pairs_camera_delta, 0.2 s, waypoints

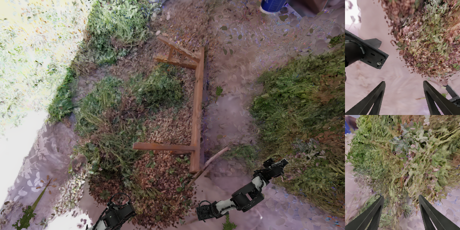R 715 333 1240, 77 -26 59, 54 75 -38, 70. L -296 620 1101, -1 46 89, 70 -63 33, 75. Camera 1520, 0 -45 -89

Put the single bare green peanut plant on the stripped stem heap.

R: position x=-16 y=+7 z=-9 rotation rx=-2.0 ry=-2.8 rz=+1.7 grip=-1 | L: position x=+0 y=+0 z=+0 grip=-1
